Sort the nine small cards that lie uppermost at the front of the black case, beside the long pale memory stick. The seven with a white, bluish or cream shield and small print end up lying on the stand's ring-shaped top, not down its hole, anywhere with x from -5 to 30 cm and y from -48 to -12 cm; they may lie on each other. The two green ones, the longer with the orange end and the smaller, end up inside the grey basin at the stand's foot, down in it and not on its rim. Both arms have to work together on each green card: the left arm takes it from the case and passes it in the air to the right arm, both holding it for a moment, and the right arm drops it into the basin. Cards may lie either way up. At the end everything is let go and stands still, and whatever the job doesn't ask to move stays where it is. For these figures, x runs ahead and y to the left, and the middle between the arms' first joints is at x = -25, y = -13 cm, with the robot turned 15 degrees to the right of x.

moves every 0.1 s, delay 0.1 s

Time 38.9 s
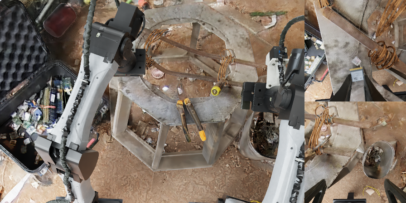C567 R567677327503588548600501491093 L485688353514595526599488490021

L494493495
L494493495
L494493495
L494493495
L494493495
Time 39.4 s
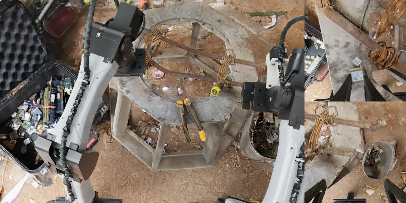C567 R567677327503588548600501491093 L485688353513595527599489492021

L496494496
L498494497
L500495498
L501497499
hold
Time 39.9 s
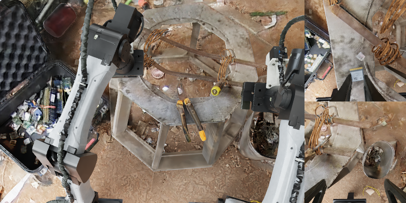C567 R567677327503588548600501491093 L483686352512595528599490493021

hold
hold
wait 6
L501500501500501500514
L501500501500500500513
L501500501500500500507
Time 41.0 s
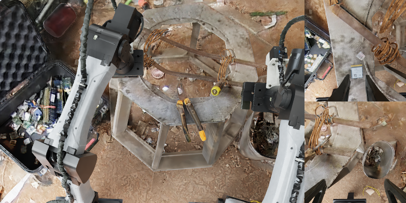C567 R567677327503588548600501491093 L483686351512595528599490493030

hold
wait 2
L499490501503500499495
L498480501506499497495
L487475499508496497495
L475476496507493497500
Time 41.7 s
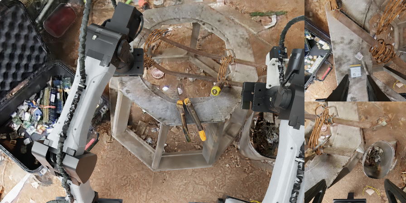C567 R567677327503588548600501491093 L484684352513594531599489492029

L454486491504485499500
L436498489501479502500
L426521488496472503500
L423536491493468504500
L428552494491466504500
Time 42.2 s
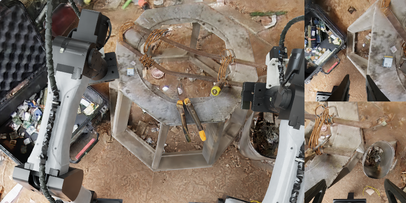C567 R567677327503588548600501491093 L464683346506594533598489515027

L434560498491466504500
L439565500491466504500
L440565501492466504500
L439564502493465504500
L438568501491465505500
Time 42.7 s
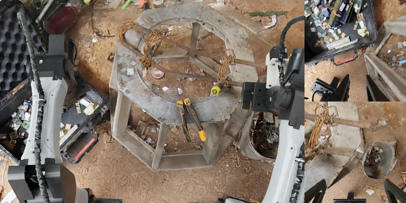C567 R567677327503588548600501491093 L439709340492599513582499557027

L442573501490468504500
L446575499490471504500
L455574498493477504500
L461573498496482505500
L471568498498489504500
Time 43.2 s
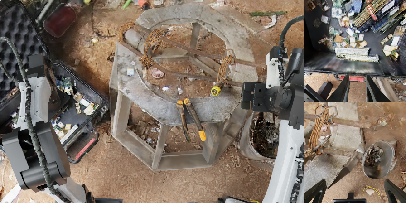C567 R567677327503588548600501491093 L419737338489599495555510583027

L477562500500493504500
L483545502501496504500
L487533502501498504500
L489518501501498503500
L491511497499498503500
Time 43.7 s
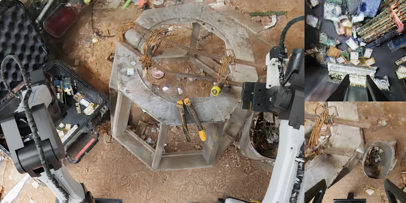C567 R567677327503588548600501491093 L414756338488599495549511586027

L493508493498499502500
L495508490496499502500
L495508489496499501500
L495507488495499501500
L496506489496499501500
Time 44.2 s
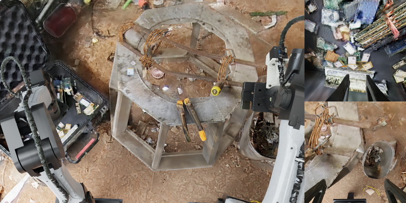C567 R567677327503588548600501491093 L412757339486599497549510587027

L498505492496500501500
L500502496
hold
hold
hold
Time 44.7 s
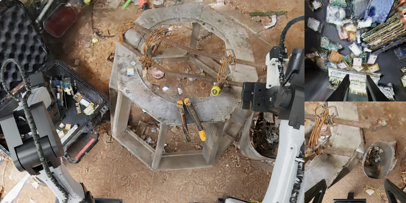C567 R567677327503588548600501491093 L412759337485599493548513587027

hold
hold
hold
L500499502
L500499502
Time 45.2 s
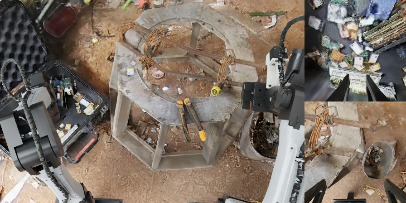C567 R567677327503588548600501491093 L412759336486599492548514587027

L500499502
L499499502
L499499502
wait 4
L499509500
L498517499
L497522499
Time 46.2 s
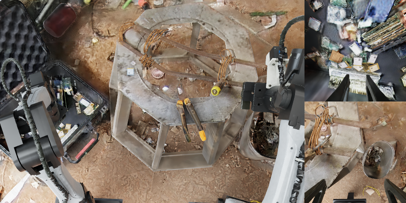C567 R567677327503588548600501491093 L412759337485599493548513587027

L497524498
L497518497
L497513498
L498508498
L499507496
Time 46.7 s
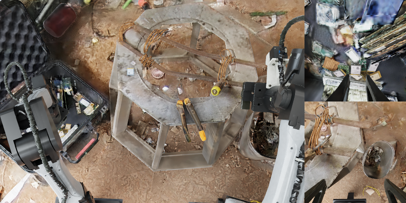C567 R567677327503588548600501491093 L411765338485599493548513586027

L500506495
L500506494
L500506494
L500506494
L500505495
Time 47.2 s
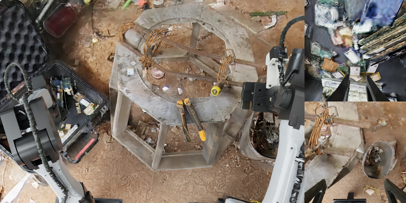C567 R567677327503588548600501491093 L411765338485599493548513587027

L500503497
hold
hold
hold
hold
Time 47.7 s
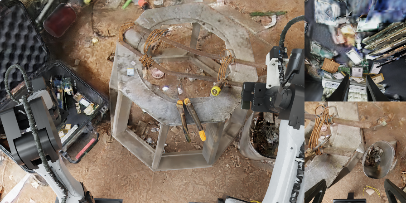C567 R567677327503588548600501491093 L411767337485599493548513587027

L499501500
L499503500
L498505500
L499506499
L499506499
L499505500
L499503501
L499502501
